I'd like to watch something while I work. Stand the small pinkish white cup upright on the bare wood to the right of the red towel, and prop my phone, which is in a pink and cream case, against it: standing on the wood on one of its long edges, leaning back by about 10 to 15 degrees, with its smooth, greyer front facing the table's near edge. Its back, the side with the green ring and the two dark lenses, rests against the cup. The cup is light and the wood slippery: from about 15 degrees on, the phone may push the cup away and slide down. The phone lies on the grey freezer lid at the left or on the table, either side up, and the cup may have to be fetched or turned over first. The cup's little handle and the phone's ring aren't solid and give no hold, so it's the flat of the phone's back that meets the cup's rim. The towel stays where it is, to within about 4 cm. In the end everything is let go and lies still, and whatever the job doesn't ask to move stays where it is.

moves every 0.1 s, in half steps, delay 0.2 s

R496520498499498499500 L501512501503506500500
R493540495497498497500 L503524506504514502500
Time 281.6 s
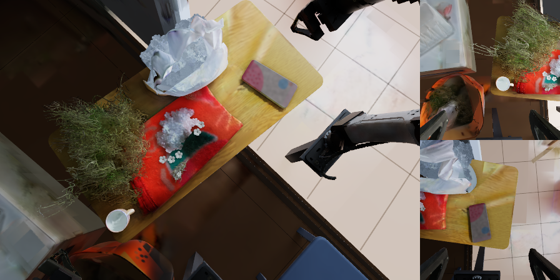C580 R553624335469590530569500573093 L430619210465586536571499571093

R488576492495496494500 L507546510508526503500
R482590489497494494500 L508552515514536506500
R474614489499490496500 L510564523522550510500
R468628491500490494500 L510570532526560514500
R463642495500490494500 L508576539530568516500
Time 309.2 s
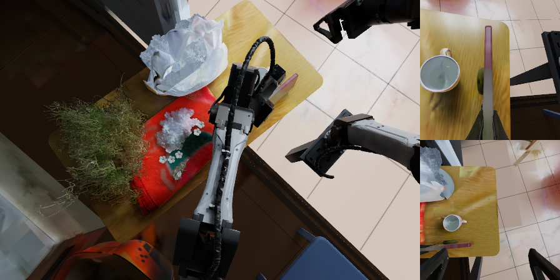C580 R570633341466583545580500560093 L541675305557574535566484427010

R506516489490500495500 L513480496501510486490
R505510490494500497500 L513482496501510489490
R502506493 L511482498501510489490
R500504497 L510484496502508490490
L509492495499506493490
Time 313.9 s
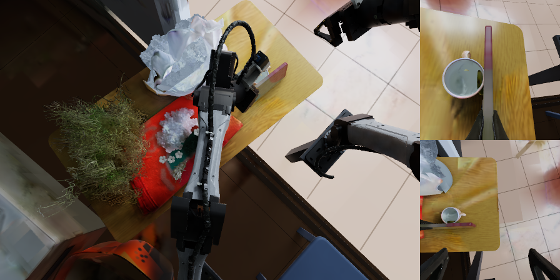C580 R571636340469586541580500560093 L534679315562571533564479426010

L500504506
L500502506
L501502504
hold
hold
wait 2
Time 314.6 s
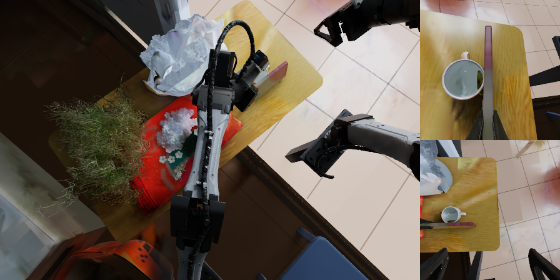C580 R571636340469586541580500560093 L534679315563570533563479425010

L500502500499500501540
L499502499499500501540
L499504496499500501537
L498514491494500503510
L496516490491498502505
L498516489491498502500
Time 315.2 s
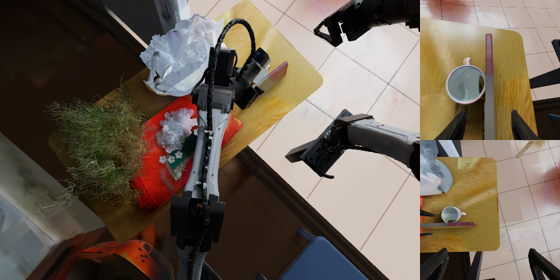C580 R571636340469586541580500560093 L535677317564568535562481424055

L498516489491498502500
L496514490493498501500
L495508491494498503500
L493498493
L490480495
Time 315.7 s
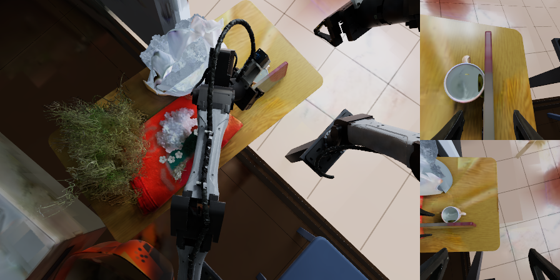C580 R571636340469586541580500560093 L535678316564569534562479425057

L487466498
L485448495503498500509
L482426495506500500509
L481398488508500500532
L481368482510500499527
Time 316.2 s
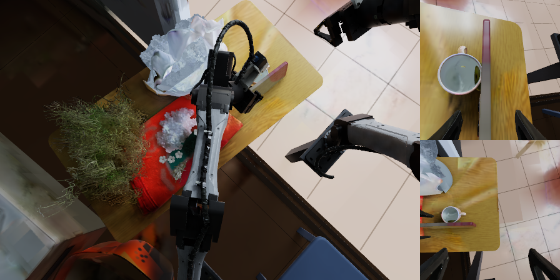C580 R571636340469586541580500560093 L533680314563572530563476426063

L484364479513500499515
L487364480514502498500
L492392485514502498500
L496420493511502498500
L497440494510502499500
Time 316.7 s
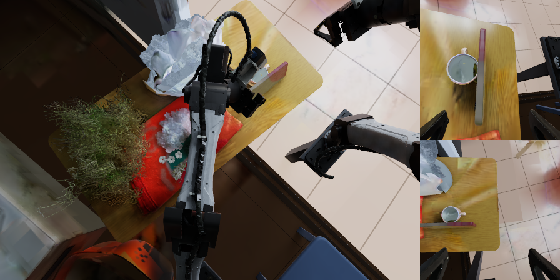C580 R571636340469586541580500560093 L530668311562572530564476427092

L500446497510502499500
L500446500511502498500
L500446503511500498500
L500448503511500498500
L500456503511500498500
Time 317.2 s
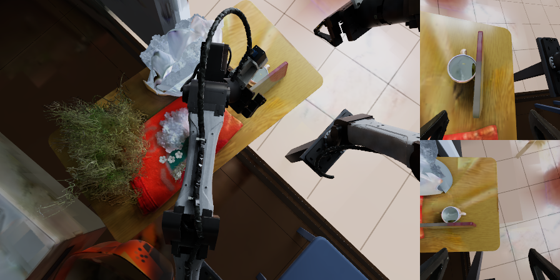C580 R571636340469586541580500560093 L530666309562572530563476427092

L499470501507500499500
L500488503
L500506503
L500514503
L500516500
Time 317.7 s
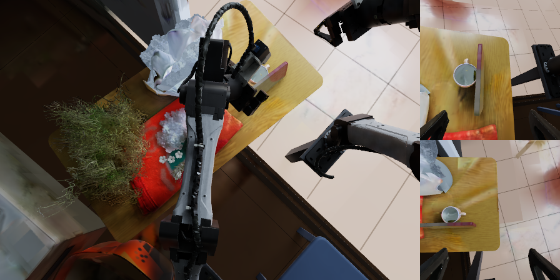C580 R571636340469586541580500560093 L530657310563570534563480425092

L500516500
L500516500
L500516500
L500516500
L500514500
L500514500
L501512501
L501512501
L501512501
L501510501
L500510500
L500506500
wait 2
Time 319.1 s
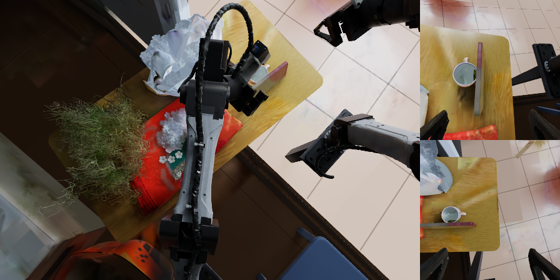C580 R571636340469586541580500560093 L530659310563570533563479425092

hold
hold
hold
hold
hold
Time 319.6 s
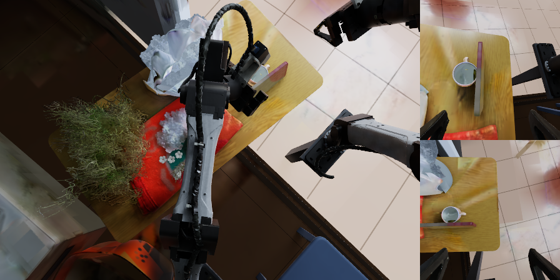C580 R571636340469586541580500560093 L530659310563570533563479425092

hold
hold
hold
hold
hold
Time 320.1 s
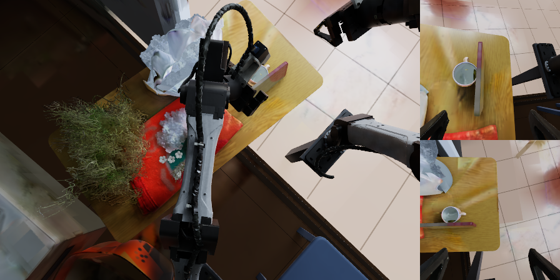C580 R571636340469586541580500560093 L530659310563570533563479425092

hold
hold
hold
hold
hold
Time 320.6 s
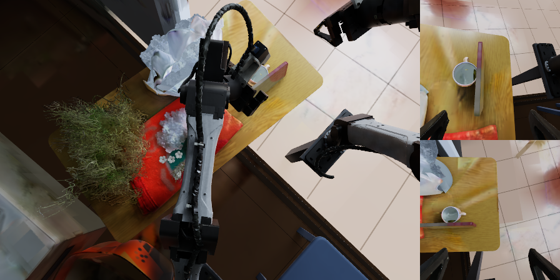C580 R571636340469586541580500560093 L530659310563570533563479425092

done
